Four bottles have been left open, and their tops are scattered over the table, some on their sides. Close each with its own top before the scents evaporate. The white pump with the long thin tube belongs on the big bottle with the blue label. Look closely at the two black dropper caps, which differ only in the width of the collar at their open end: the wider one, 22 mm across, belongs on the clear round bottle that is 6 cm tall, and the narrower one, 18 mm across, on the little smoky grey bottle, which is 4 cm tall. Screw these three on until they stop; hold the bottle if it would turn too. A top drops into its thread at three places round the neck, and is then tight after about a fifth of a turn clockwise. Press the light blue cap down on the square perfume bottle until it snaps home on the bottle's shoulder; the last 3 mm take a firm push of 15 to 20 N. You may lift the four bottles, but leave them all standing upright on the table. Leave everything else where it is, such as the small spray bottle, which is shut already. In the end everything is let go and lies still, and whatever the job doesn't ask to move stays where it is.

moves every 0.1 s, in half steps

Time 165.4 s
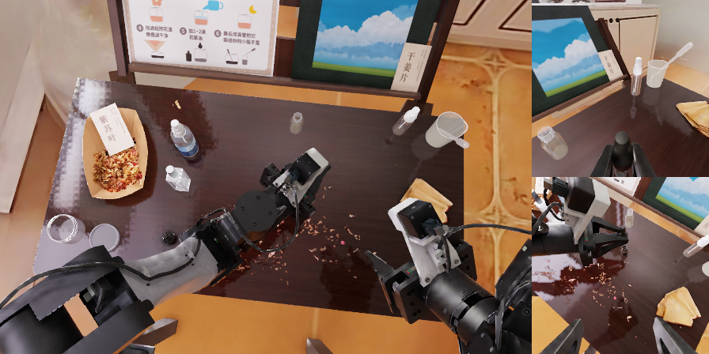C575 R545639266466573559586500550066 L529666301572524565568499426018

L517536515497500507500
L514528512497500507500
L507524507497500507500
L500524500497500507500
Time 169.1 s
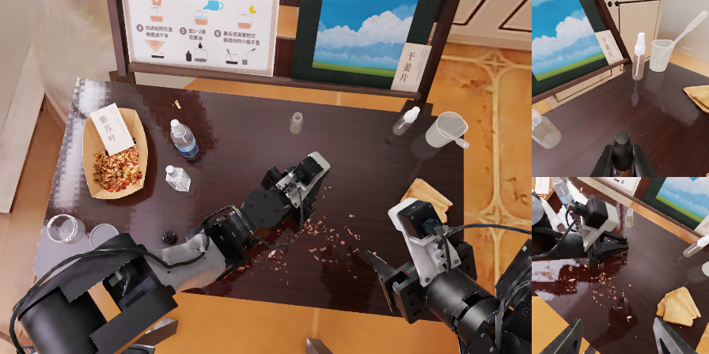C575 R545639266466573559586500550066 L530675302570530564567500426018

L502500502
L502498502503500495500
L502496502505500493500
L502496502505500493500
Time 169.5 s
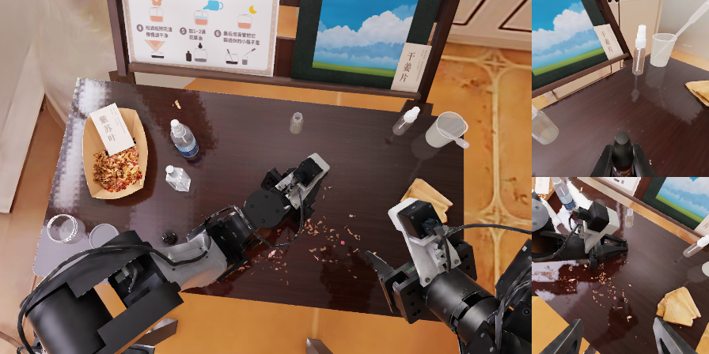C575 R545639266466573559586500550066 L529677301570531564567500426018

L502498502505500493500
L502500502505500493500
L502502502505500493500
L502496502505500493500
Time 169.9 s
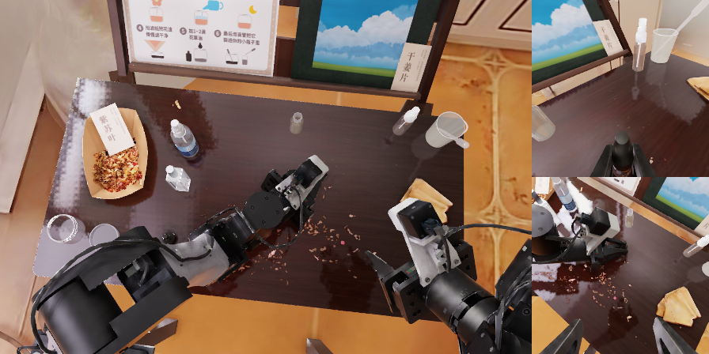C575 R545639266466573559586500550066 L529680301570531564567500426018

L502492502505500493500
L502490502505500493500
L502490500505500493500
L502490500503500493500
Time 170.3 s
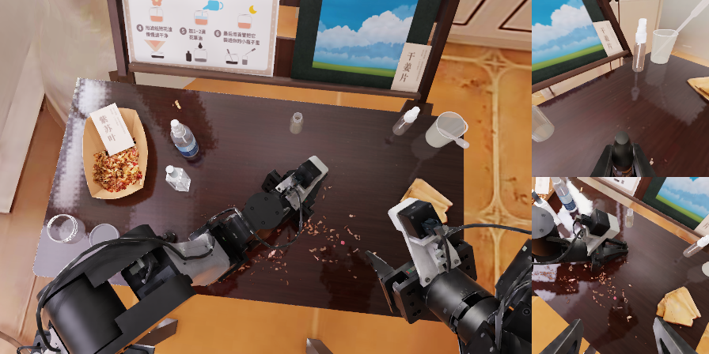C575 R545639266466573559586500550066 L530680302570530564567500426018

L502490500503500495500
L502490500503500495500
L500490500503500495500
L502490500503500495500
L502490500503500495500
L502490500503500495500
L502490500503500495500
L502490500503500495500
L502492500
L500494500
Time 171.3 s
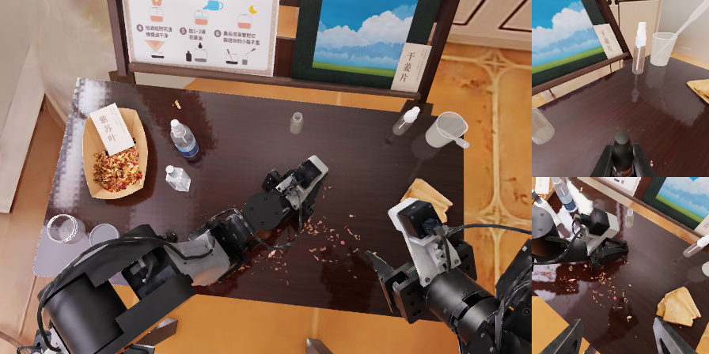C575 R545639266466573559586500550066 L530679302571529565567500426018

L500496498
hold
hold
hold
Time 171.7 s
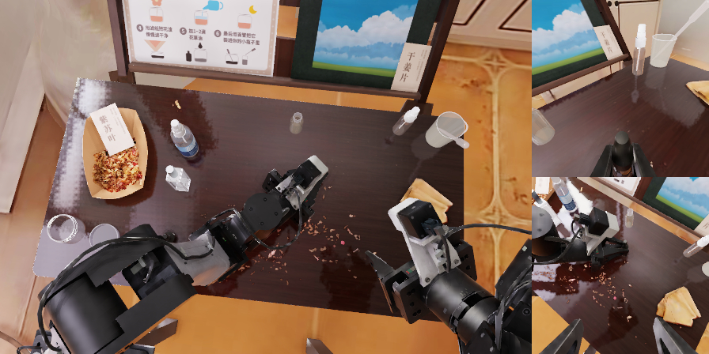C575 R545639266466573559586500550066 L530679302571528565567500426018

L500500498500500498536
L500500498500500498536
L500498500500500498521
hold
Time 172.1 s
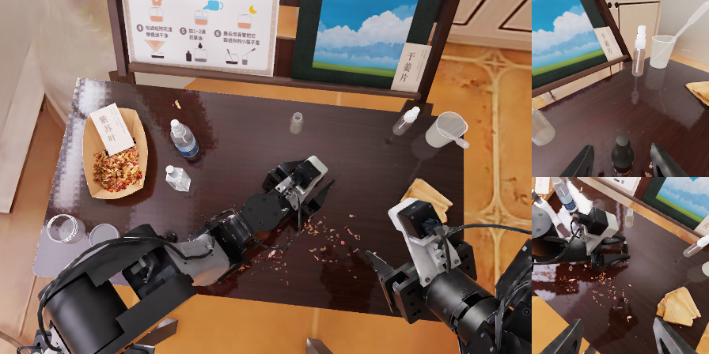C575 R545639266466573559586500550066 L530679302571528565567500426053

hold
hold
R502506502499496494500 L490494491
R503510506496492488500 L483486483
R498518514493484481500 L462472468499502504500
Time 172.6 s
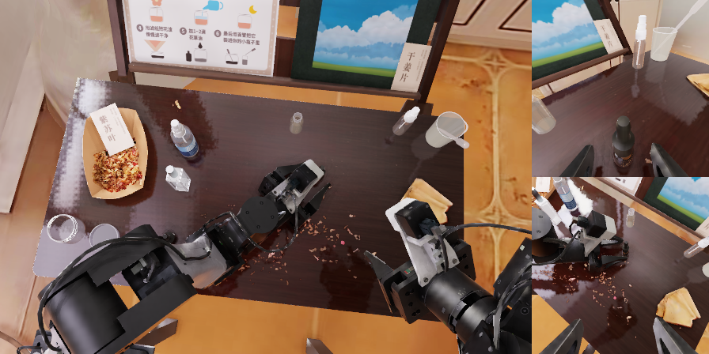C575 R544639266466574557585499552066 L527682300570531564567500426053

R498524523490476475500 L451446461503502504500
R502516522494480477500 L463430474
R506512523496480474500 L460428478505504507500
R506510525498478474500 L448444478499506518500
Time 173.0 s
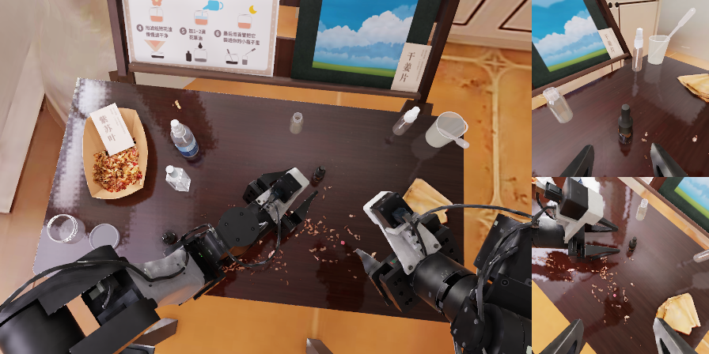C575 R542643268466580550578495563066 L520674295570530564567502426053

R505510528498476474500 L437456476494506525500
R507514527496474474500 L432456479493508530500
R506514525496474474500 L427470476487508535500
R505512528496474474500 L418484471484508539500
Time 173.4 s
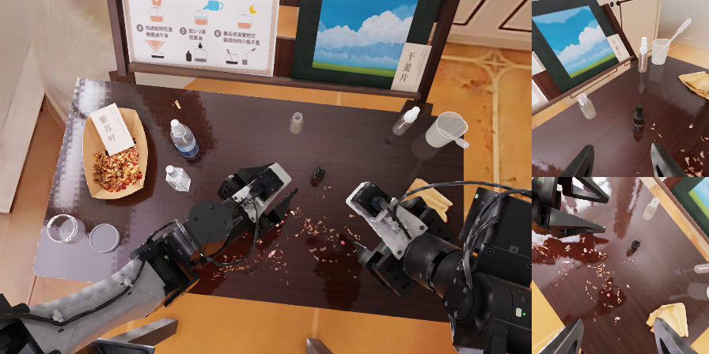C575 R541645272467584543568489573066 L510662294568535564566509425053

R502516524494472475495 L413488466480510540500
R502516522494472475495 L413492462478510538500
R503518520492472475492 L415492461476512536500
R503518518492472475492 L419478463477512532500
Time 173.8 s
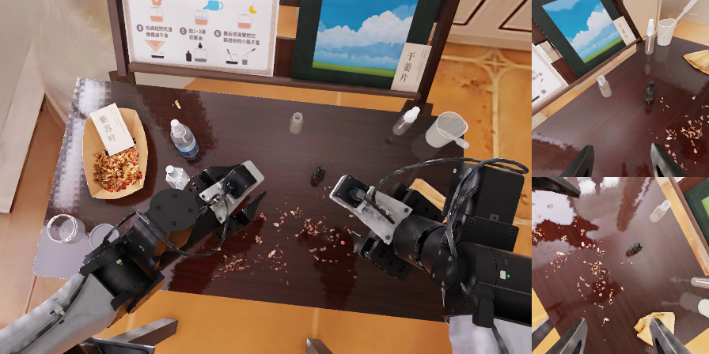C575 R540647276470588537555484582057 L497658292563549560563513424053

R503518516490472475492 L425460466480514526500
R500520514490470475493 L428446467481514521500
R503516508491478481500 L450460468484514515500
R505518505489478482500 L447466462482514513500
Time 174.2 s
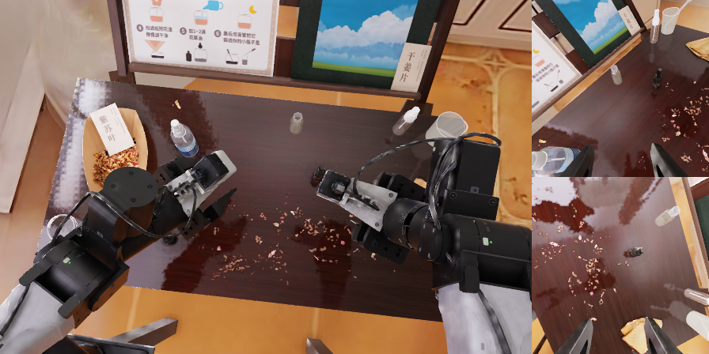C575 R538649279474591533542480589049 L487651291560557556560514421053

R505518505489476482500 L440468455480514513500
R500520510487472480500 L426452455480512511500
R499522508486470478500 L425436454483514507500
R499522508486470478500 L427438449480516503500
